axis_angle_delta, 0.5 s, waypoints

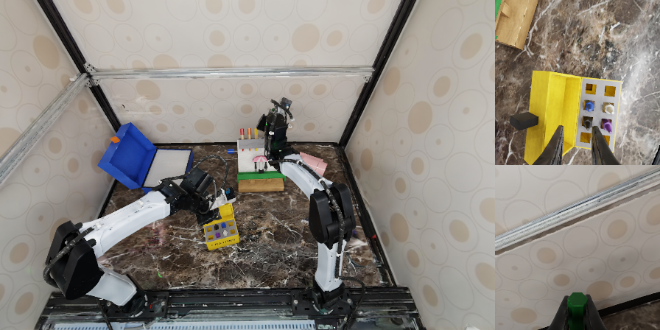R 583 -161 351, 100 -8 -3, -8 -92 -37, 15. L 258 48 159, 20 -41 -89, -94 -34 -5, 27. Camera -127 -55 897, 64 -1 -77, -1 -100 0

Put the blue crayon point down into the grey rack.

right position: 0.9 -0.2 -3.7; rotation: -0.82 0.34 -0.46 1.8; gripper: 0.0
left position: -1.3 0.1 -2.1; rotation: 0.66 0.52 -0.55 8.9; gripper: 2.6
